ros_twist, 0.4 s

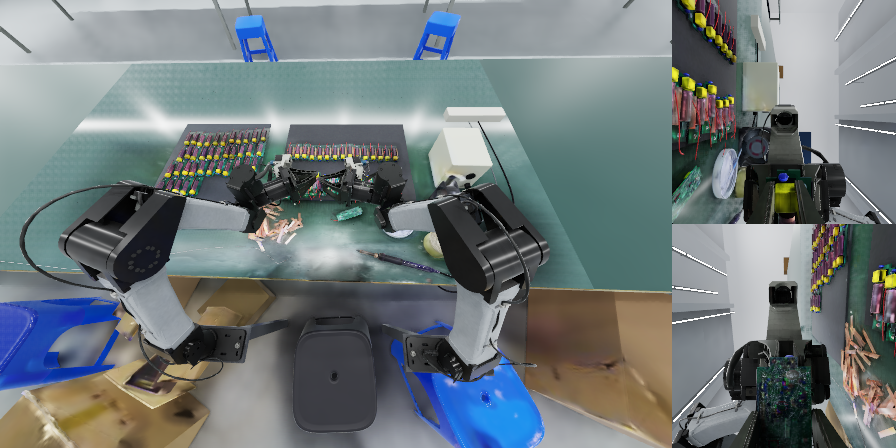R 422 17 148, 23 97 -1, -1 -1 -100, 34. L 449 46 147, 45 -89 -1, 2 0 100, 14. Camera 94 -43 591, 41 4 -91, 3 -100 -3

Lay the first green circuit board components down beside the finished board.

right_twist: {linear: {x: -0.003, y: 0.000, z: -0.002}, angular: {x: 0.00, y: 0.00, z: 0.02}}
right_gripper: {position: 0.025}
left_twist: {linear: {x: 0.001, y: 0.001, z: 0.000}, angular: {x: 0.00, y: 0.00, z: 0.01}}
left_gripper: {position: 0.009}
